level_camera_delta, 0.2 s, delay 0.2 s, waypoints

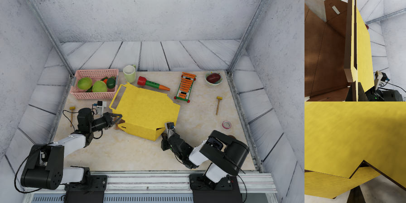R 43 908 381, -48 48 73, 88 25 40, 0. L -185 808 444, 80 28 52, 41 -90 -13, 2. Camera 950, -1 83 55, 100 2 0

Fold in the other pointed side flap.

R475474515509501511500 L501500498499500500498
